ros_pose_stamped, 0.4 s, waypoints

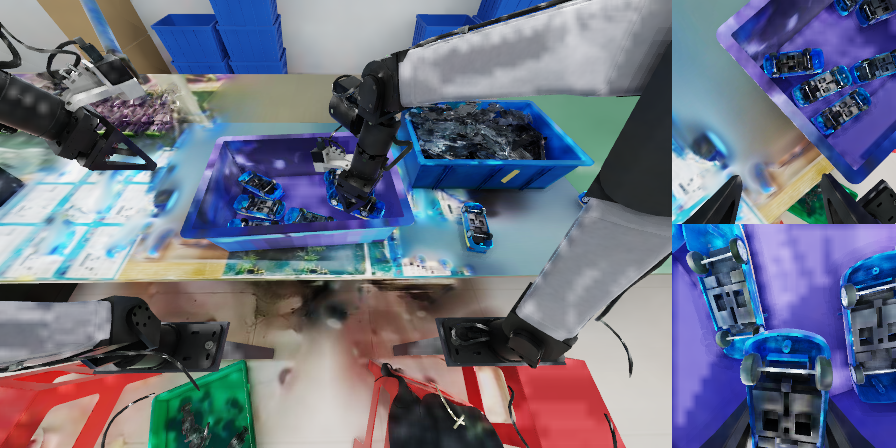R 278 -46 92, -6 19 -98, 86 -49 -14, 51. L 276 335 222, 33 -32 -89, -64 -77 4, 64. Camera -23 -1 458, 55 -1 -84, -2 -100 1
right_pose: {position: {x: 0.2781, y: -0.0463, z: 0.0922}, orientation: {x: -0.863, y: -0.496, z: -0.022, w: 0.095}}
right_gripper: {position: 0.0506}
left_pose: {position: {x: 0.2758, y: 0.3353, z: 0.2221}, orientation: {x: 0.916, y: -0.325, z: 0.216, w: 0.096}}
left_gripper: {position: 0.0635}

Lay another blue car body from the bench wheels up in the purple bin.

right_pose: {position: {x: 0.2890, y: -0.0506, z: 0.1093}, orientation: {x: -0.862, y: -0.495, z: -0.060, w: 0.084}}
right_gripper: {position: 0.0358}
left_pose: {position: {x: 0.2746, y: 0.3402, z: 0.2251}, orientation: {x: 0.916, y: -0.323, z: 0.222, w: 0.084}}
left_gripper: {position: 0.0638}
